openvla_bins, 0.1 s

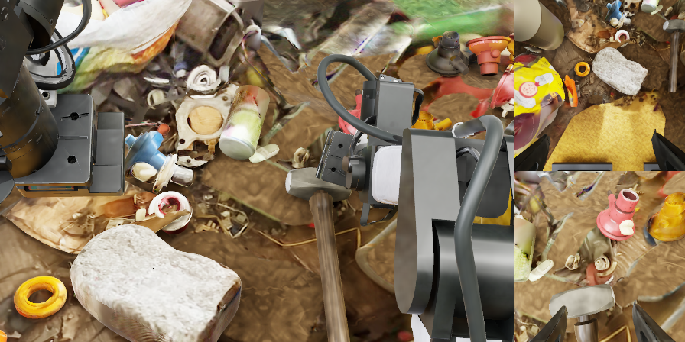R 130 -12 942, -5 -8 100, 96 26 7, 59. L -169 5 543, -8 30 95, 100 -1 9, 92. Camera 735, 6 -73 -69

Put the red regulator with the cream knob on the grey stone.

131 121 137 127 128 128 164 128 128 128 128 128 128 255
